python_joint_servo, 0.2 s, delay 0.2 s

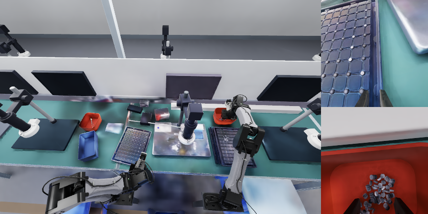R joints -16 141 123 -50 -4 -11, 550 -443 38, 38 -2 -93, -9 -100 -1, 44. L joints -68 67 9 -3 -47 -37, 190 174 23, 80 -3 -59, -20 -95 -22, 15. Camera -44 27 890, 62 4 -78, 5 -100 -1
right.servo_j([-0.274, 2.462, 2.146, -0.865, -0.071, -0.187])
right.gripper.move(0.044)
left.servo_j([-1.186, 1.165, 0.160, -0.058, -0.816, -0.654])
left.gripper.move(0.015)

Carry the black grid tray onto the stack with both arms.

right.servo_j([-0.277, 2.413, 2.138, -0.873, -0.071, -0.179])
left.gripper.move(0.000)
